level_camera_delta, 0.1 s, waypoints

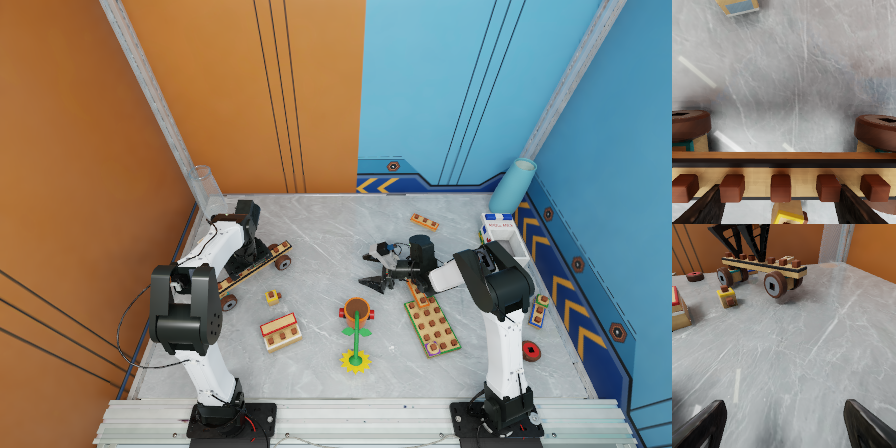R 79 825 523, -95 26 18, 19 1 98, 83. L -258 783 505, -15 97 18, 76 -1 65, 77. Camera 871, -1 76 65, 100 1 0

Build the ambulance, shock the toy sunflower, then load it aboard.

R500500500499500500499 L500502498500500501459
